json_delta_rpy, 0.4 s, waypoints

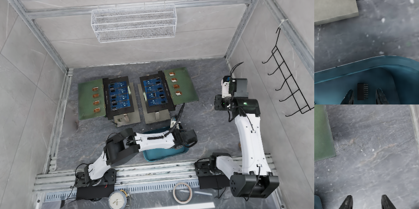R 268 -336 244, 55 -6 -83, -10 -99 1, 32. L 189 -112 26, 48 -3 -88, -8 -100 -1, 27. Camera -112 -12 973, 47 -2 -88, -8 -100 -1

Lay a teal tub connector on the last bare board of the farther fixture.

{"right": {"position": {"x": 0.8, "y": 0.0, "z": 0.7}, "rotation": {"roll": -0.1, "pitch": -0.2, "yaw": -0.4}, "grip": 0.37}, "left": {"position": {"x": 0.2, "y": 2.4, "z": -7.6}, "rotation": {"roll": 0.4, "pitch": 0.4, "yaw": -0.3}}}
